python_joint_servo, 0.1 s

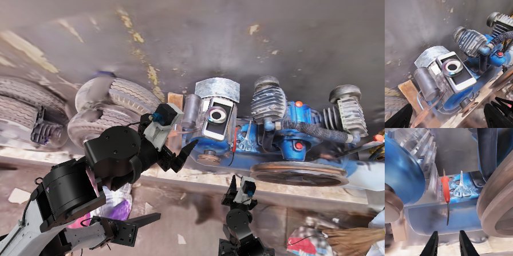R joints 33 37 18 -7 29 22, 263 -205 914, 92 1 -38, -4 -99 -14, 28. L joints -46 93 120 -56 -10 -3, 325 -20 1181, 72 -50 -49, -59 -81 -5, 90. Camera 178 -101 1580, 37 12 -92, 15 -99 -7
right.servo_j([0.572, 0.645, 0.315, -0.126, 0.512, 0.378])
right.gripper.move(0.028)
left.servo_j([-0.803, 1.626, 2.087, -0.980, -0.170, -0.050])
left.gripper.move(0.090)

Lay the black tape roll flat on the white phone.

right.gripper.move(0.027)
left.servo_j([-0.797, 1.643, 2.097, -0.990, -0.164, -0.055])
left.gripper.move(0.091)
